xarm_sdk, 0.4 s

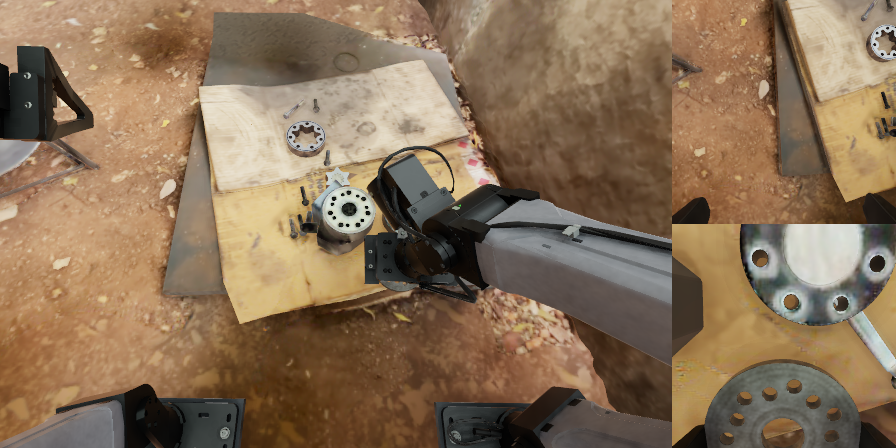R 233 -95 42, 23 6 -97, 0 -100 -6, 84. L 274 285 321, 48 0 -88, 1 -100 0, 92. Camera 56 0 547, 44 2 -90, 1 -100 -1
right.set_servo_cartesian([233.0, -94.9, 42.1, -176.3, -13.1, -0.9])
right.set_gripper_position(775)
left.set_servo_cartesian([274.3, 285.5, 320.7, 180.0, -28.8, 0.5])
left.set_gripper_position(850)

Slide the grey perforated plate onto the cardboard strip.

right.set_servo_cartesian([238.1, -88.1, 30.0, -175.3, -14.0, -1.2])
right.set_gripper_position(642)
